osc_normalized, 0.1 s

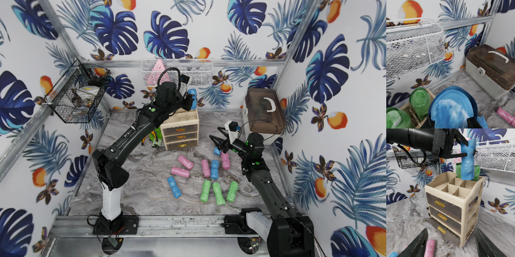R 330 -163 292, 65 76 -5, 76 -65 -4, 61. L 491 -55 380, 76 -59 -28, -60 -80 5, 26. Camera -116 -58 886, 62 0 -78, 0 -100 0

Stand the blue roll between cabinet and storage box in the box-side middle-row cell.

[-0.001, 0.000, 0.003, 0.000, 0.000, 0.000, -0.32, 0.021, 0.003, -0.001, 0.003, 0.002, 0.003, 1.00]
